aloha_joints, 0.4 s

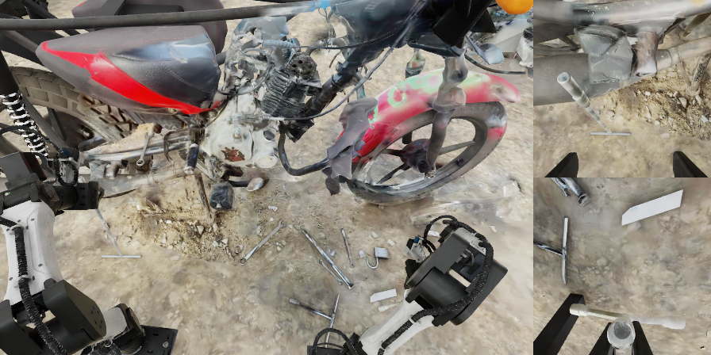R joints -43 111 73 -65 -3 -44, 220 -474 213, -12 18 -98, 0 -98 -18, 12. L joints 40 72 71 -50 20 26, 290 446 434, 68 12 -72, 13 -99 -4, 68. Camera -111 -57 1040, 64 4 -76, 10 -99 3
[0.691, 1.249, 1.236, -0.872, 0.348, 0.454, 0.72, -0.747, 1.936, 1.276, -1.126, -0.049, -0.765, 0.12]

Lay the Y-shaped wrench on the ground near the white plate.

[0.761, 1.261, 1.160, -0.703, 0.429, 0.492, 0.55, -0.775, 2.174, 1.433, -1.171, 0.114, -0.844, 0.00]
